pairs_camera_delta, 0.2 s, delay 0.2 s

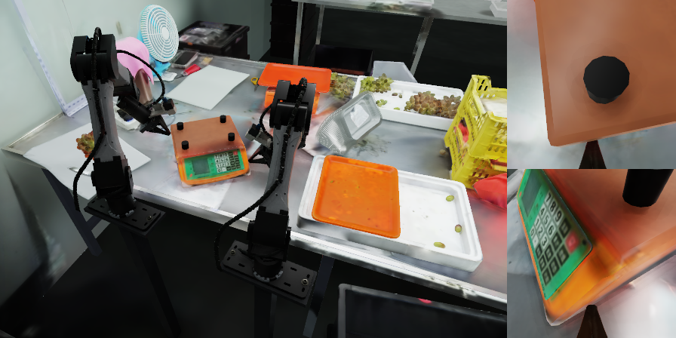R -6 -30 1085, -82 34 45, 17 -62 77, 0. L -316 -134 1154, 64 51 58, 8 70 -71, 0. Camera 731, 0 -75 -66

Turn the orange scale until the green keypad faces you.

R: position x=-24 y=+10 z=-21 rotation rx=-2.9 ry=-3.1 rz=-0.6 | L: position x=+33 y=-20 z=+3 rotation rx=+1.4 ry=+7.4 rz=-5.2
